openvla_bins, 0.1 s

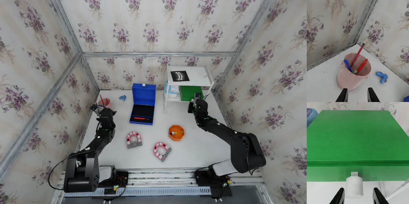R 290 8 904, 6 -46 88, 100 5 -4, 38. L -339 47 840, -50 -50 70, 75 -66 6, 26. Camera 882, 1 -63 -77

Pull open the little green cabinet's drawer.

128 128 128 127 129 128 103 128 128 128 128 128 128 72
